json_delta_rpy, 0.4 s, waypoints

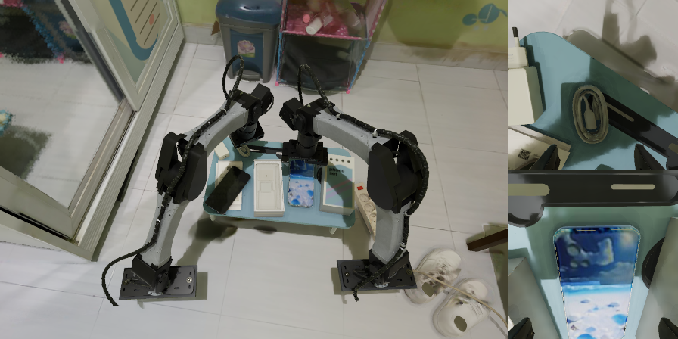R 328 -127 285, 0 -5 -100, -15 -99 5, 93. L 429 58 279, 24 7 -97, 40 -91 3, 57. Camera -115 42 1061, 48 -1 -87, -3 -100 0

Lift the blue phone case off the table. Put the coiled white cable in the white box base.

{"right": {"position": {"x": 0.1, "y": 0.1, "z": 0.1}, "grip": 1.00}, "left": {"position": {"x": -5.6, "y": 3.1, "z": -9.8}, "rotation": {"roll": 1.7, "pitch": 1.5, "yaw": 0.2}, "grip": 0.60}}
